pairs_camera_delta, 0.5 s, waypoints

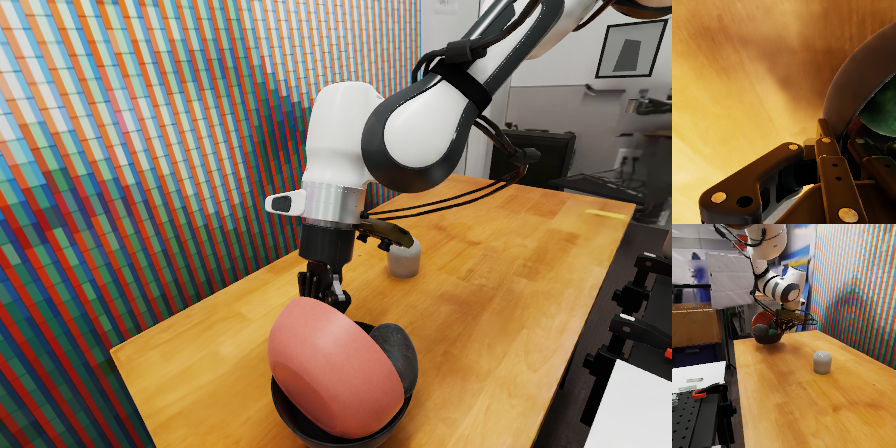R -29 162 464, -12 99 8, 43 12 -89, 6. Camera 424, -8 -90 -44

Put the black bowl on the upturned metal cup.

position x=+98 y=-114 z=+79 rotation rx=+2.1 ry=+32.6 rz=+16.3 grip=-6
